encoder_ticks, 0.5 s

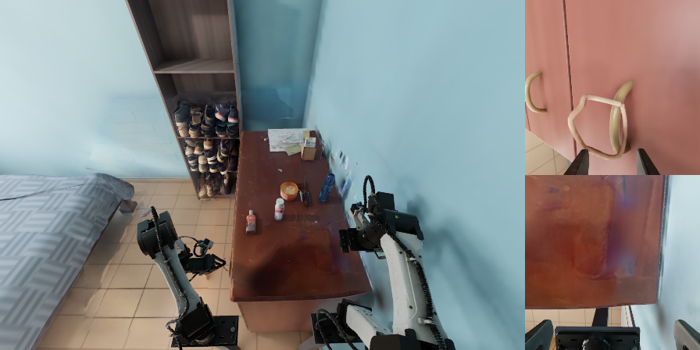R joints -15 63 67 -80 -4 -14, 196 -269 200, 25 0 -97, 0 -100 0, 92. L joints 31 139 51 -25 53 37, 257 228 -109, 22 -81 -55, -1 -57 82, 36. Camera -96 43 839, 70 -1 -72, -2 -100 0
1879,2766,2816,1134,2005,1887,92,2405,3628,2626,1763,2654,2467,36

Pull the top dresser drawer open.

1879,2766,2816,1134,2005,1887,92,2332,3661,2577,1960,2680,2335,36
